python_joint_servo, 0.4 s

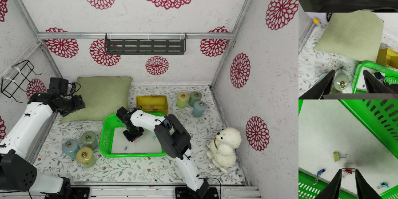R joints 47 124 94 -56 -1 9, 290 7 32, 5 4 -100, 62 -78 0, 31. L joints -2 84 80 -55 0 -26, 362 292 234, 55 -2 -84, 33 -91 24, 70. Camera -143 -77 861, 67 0 -75, 0 -100 1
right.servo_j([0.822, 2.170, 1.634, -0.973, -0.012, 0.150])
right.gripper.move(0.031)
left.servo_j([-0.039, 1.460, 1.398, -0.957, -0.004, -0.452])
left.gripper.move(0.070)

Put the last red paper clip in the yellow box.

right.servo_j([0.789, 2.122, 1.916, -1.264, -0.017, 0.118])
right.gripper.move(0.000)
